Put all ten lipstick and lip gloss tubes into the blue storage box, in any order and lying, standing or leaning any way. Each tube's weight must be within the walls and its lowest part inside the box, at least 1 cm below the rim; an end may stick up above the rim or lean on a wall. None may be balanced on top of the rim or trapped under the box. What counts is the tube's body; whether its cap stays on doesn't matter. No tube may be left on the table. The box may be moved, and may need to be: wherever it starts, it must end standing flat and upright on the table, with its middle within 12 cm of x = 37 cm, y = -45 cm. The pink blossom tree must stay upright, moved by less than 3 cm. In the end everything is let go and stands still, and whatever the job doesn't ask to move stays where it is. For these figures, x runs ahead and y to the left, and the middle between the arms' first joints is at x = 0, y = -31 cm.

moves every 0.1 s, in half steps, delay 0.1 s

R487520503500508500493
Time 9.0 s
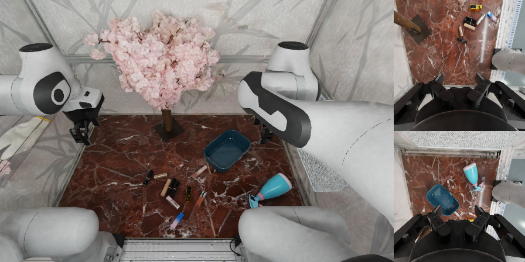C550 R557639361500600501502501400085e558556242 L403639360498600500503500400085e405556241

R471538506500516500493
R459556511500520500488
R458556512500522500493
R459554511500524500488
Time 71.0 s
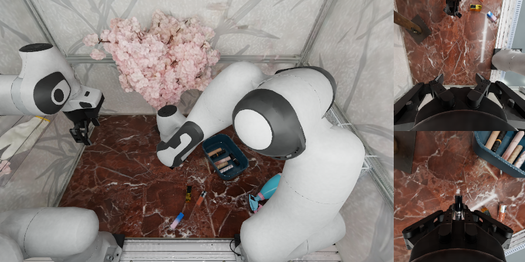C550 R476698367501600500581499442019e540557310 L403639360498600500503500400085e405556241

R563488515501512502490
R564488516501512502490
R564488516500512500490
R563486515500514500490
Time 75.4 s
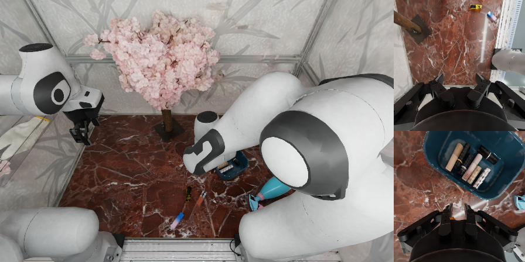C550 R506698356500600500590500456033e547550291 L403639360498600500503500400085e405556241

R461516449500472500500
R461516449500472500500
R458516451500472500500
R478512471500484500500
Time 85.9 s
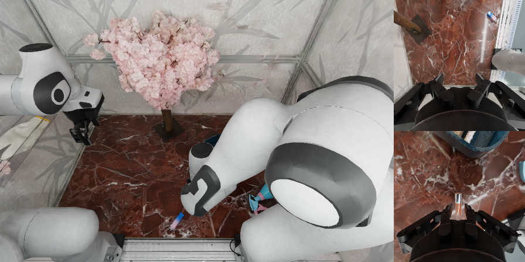C550 R504706329501600498586498450034e544549285 L403639360498600500503500400085e405556241

hold
hold
hold
R500514500501502502500
R500524500
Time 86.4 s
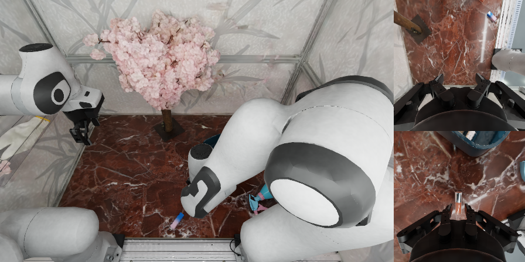C550 R504707329501600499587498450034e543550287 L403639360498600500503500400085e405556241

R500526500
R501518502
R500512503
R497514500
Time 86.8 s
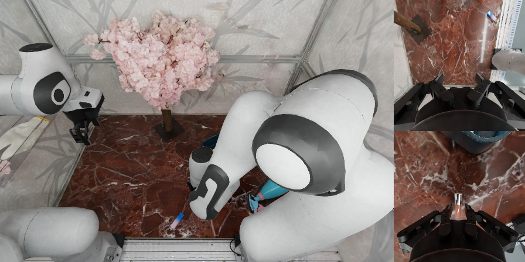C550 R504711329501600499587499450034e543551295 L403639360498600500503500400085e405556241

R497516500500502500500
R498516501
R498512501
R498508501502500499467
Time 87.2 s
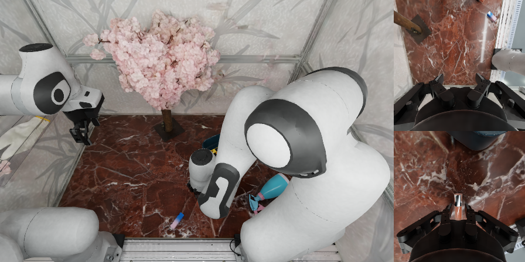C550 R504714329501600499586498449034e543553301 L403639360498600500503500400085e405556241

R498504501502500499467
R497500500500500500470
R500500500500500500479
R500500500500500500479
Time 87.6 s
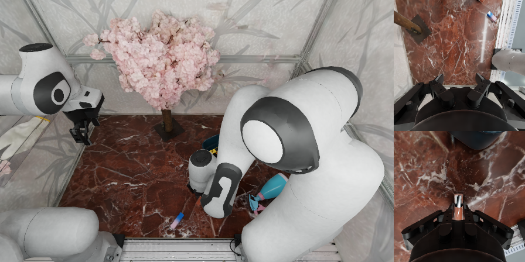C550 R504715329501600499586499449021e542553302 L403639360498600500503500400085e405556241

R502502499500500500479
hold
R503462503500504500490
R505424506500506500490
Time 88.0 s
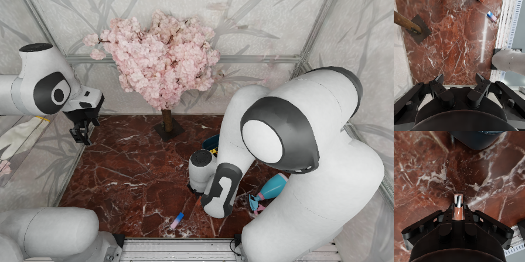C550 R503714329501600499586499448021e543552298 L403639360498600500503500400085e405556241

R524410522502512499490e525464323
R537412531500516500490e530474335
R544430542498520504490e529486380
R544448549498518504490e521496429
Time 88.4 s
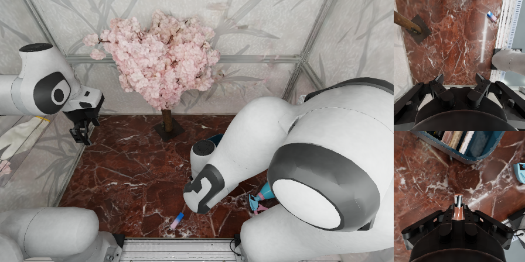C550 R507703334501600500581499442021e545549282 L403639360498600500503500400085e405556241

R543468550500516500490
R537474547499514498490
R537474550500514500490
R539478551500514500490
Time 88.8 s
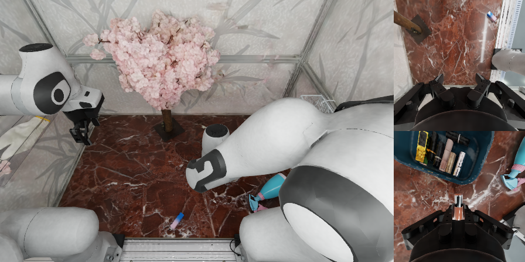C550 R516696344500600500574500432021e548548275 L403639360498600500503500400085e405556241

R543492553500516500490
R543498553499516498490
R540500556500514500490
R540498556502514499490
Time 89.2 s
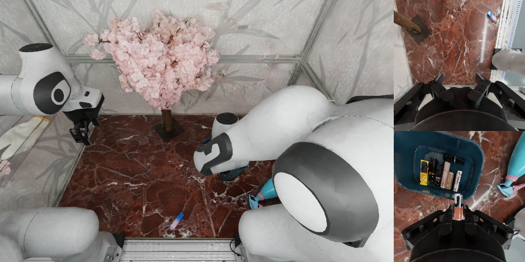C550 R525694356500600499565500424021e549548280 L403639360498600500503500400085e405556241

R540502553502516499490
R540508553502516499490
R529526541500514500490
R518538527500512500490
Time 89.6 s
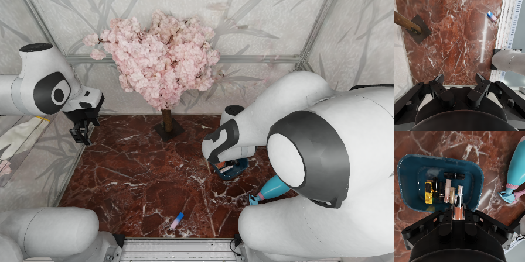C550 R532695365500600500556500417021e551549288 L403639360498600500503500400085e405556241

R510538515500508500490
R505528512502506499490
R505520509
R501518504502504499490
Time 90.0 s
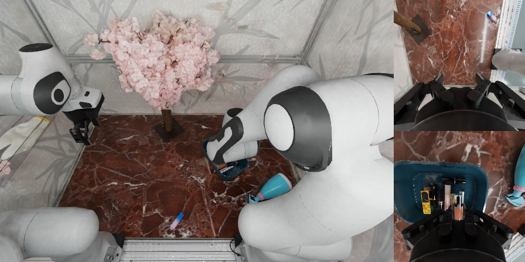C550 R534702367500600499552500414021e553551299 L403639360498600500503500400085e405556241

R503516503
R504514505
R501514504
R501514504500502500490
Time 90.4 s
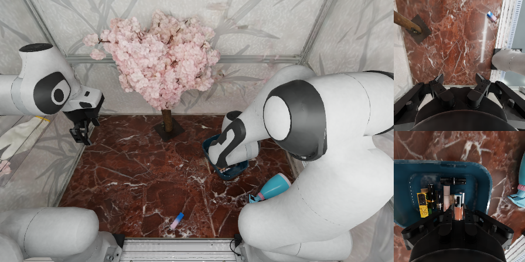C550 R534706368500600500550500414021e554552304 L403639360498600500503500400085e405556241

R501510504
R501504504502502499514
R500500503503502500507
R498500501501500502507
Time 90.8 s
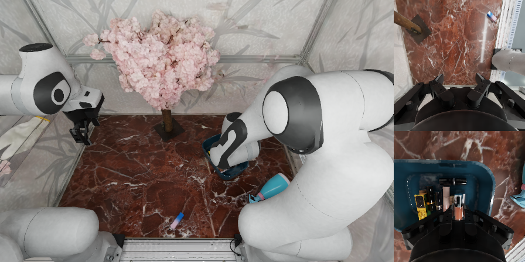C550 R534708368500600500549500413028e555553306 L403639360498600500503500400085e405556241

hold
hold
hold
R495464494502498499500
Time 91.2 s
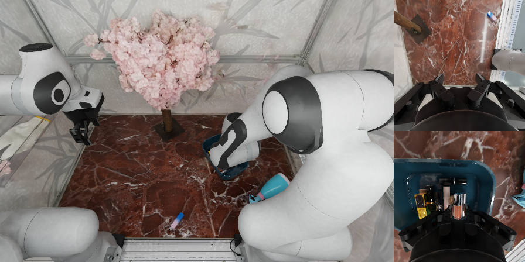C550 R534708368499600500549500413028e554552303 L403639360498600500503500400085e405556241

R487430485502494499500
R474428464499492498500
R461454452497490500500
R455488447498490501500
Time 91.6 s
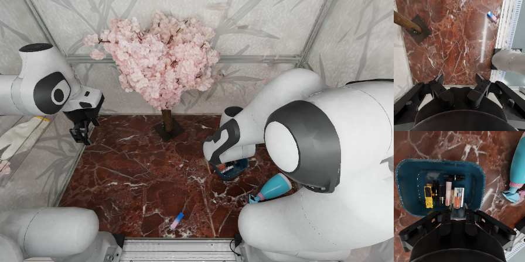C550 R529696363500600500554500416028e550549289 L403639360498600500503500400085e405556241

R457494450501492502500
R456496445500490500500
R453502445500490500500
R455506447500490500500
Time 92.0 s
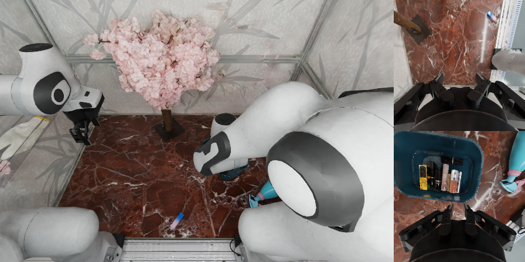C550 R520696352500600500560500420028e548549280 L403639360498600500503500400085e405556241

R456506448500492500500
R455508447500492500500
R454508450501492502500
R454510450501492502500
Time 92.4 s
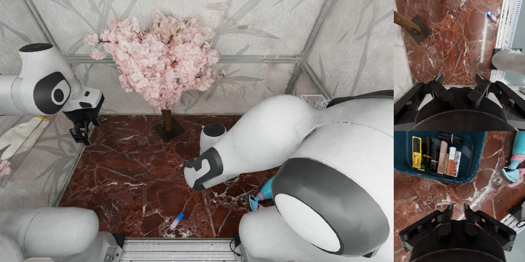C550 R511698342500600500565500424028e546549276 L403639360498600500503500400085e405556241

R457510447500490500500
R455508447500490500500
R453508448501492502500
R453510448501492502505
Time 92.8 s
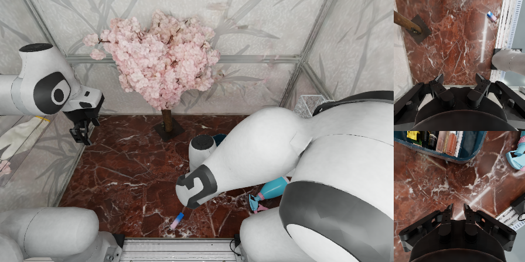C550 R502699331500600500571500429028e545549274 L403639360498600500503500400085e405556241

R455512447500490500505
R454510450498490501500
R454510450498492501500
R454510450500492500500
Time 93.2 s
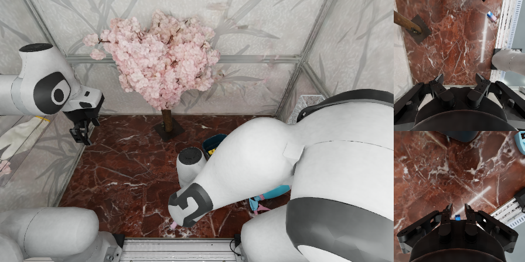C550 R493701321500600500575500434033e543549274 L403639360498600500503500400085e405556241

R453510448500492500500
R471506469
R476506475500496500500
R478506474500494500500
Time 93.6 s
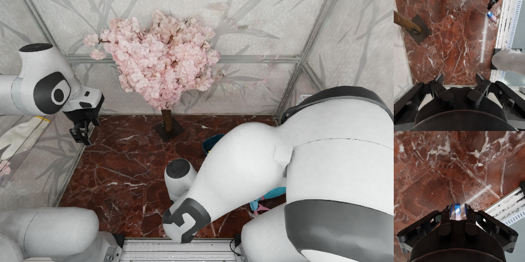C550 R486703314500600500578500437033e542550276 L403639360498600500503500400085e405556241

R469506466500494500500
R482504482
R488506489
R490510488500498500500
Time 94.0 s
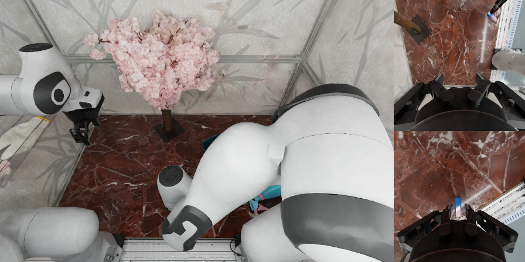C550 R482704309500600500580500440033e540550278 L403639360498600500503500400085e405556241

R486510483
R490508488
R491506492500498500500
R489506491
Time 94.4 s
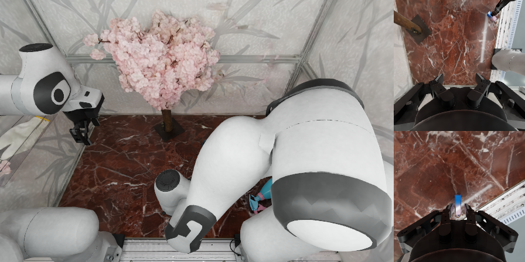C550 R479706306500600500581500441033e539550283 L403639360498600500503500400085e405556241

R489506491
R492506491
R496504495
hold
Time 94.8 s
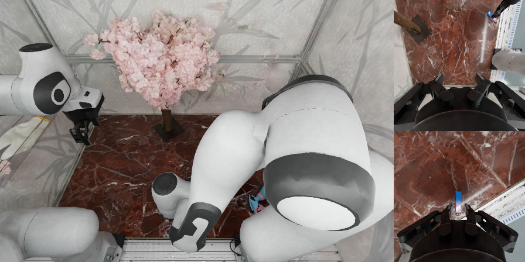C550 R478707304500600500581500442033e538551287 L403639360498600500503500400085e405556241

hold
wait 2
R501512502
R500524503
R500524503
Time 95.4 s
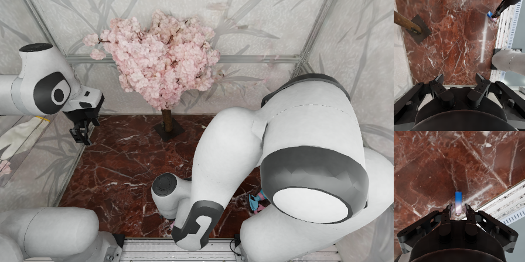C550 R478709304500600501581500442033e537552290 L403639360498600500503500400085e405556241

R498520504
R496510501
R498514494
R500516500498498501500
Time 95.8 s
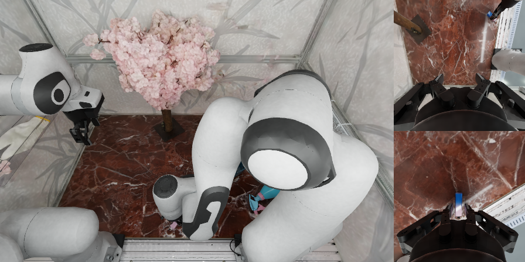C550 R478712304500600500581500442033e535554299 L403639360498600500503500400085e405556241

R498516504
R499514498
R499508498500500500467
R498504501500500500467
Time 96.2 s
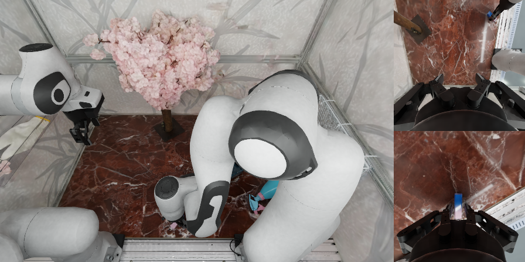C550 R478715304500600500582500443030e533556302 L403639360498600500503500400085e405556241

R498502501500500500470
R499502498500500500480
R499502498500502500482
R499502498500502500482
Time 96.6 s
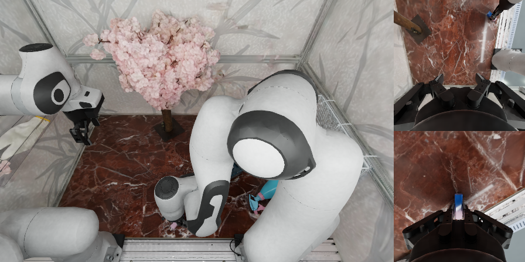C550 R478715305500600500582500442019e533556301 L403639360498600500503500400085e405556241

R503464503500502500482
R506428508
R526424530502504499490e548456319
R544442542500508497490e533472330
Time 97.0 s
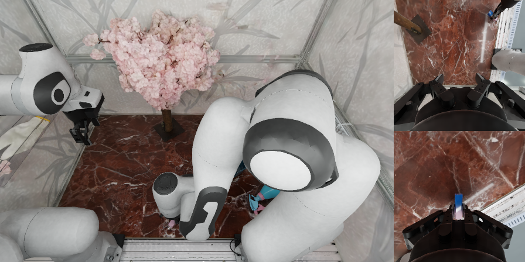C550 R477709306499600500581501441019e536553295 L403639360498600500503500400085e405556241

R555460555499510498490e525484369
R563468570498512501490e523492401
R563474570498510501490e518496432
R549482561500508500490
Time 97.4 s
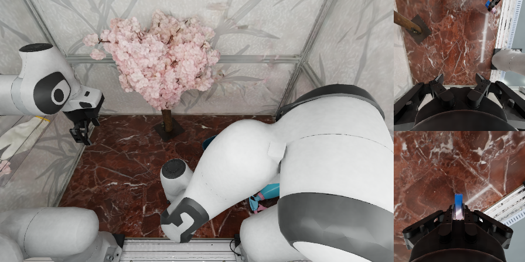C550 R487701318499600501576501436019e541550276 L403639360498600500503500400085e405556241

R536490551499508498490
R535490554500508500490
R540488556500506500490
R537486553500506500490
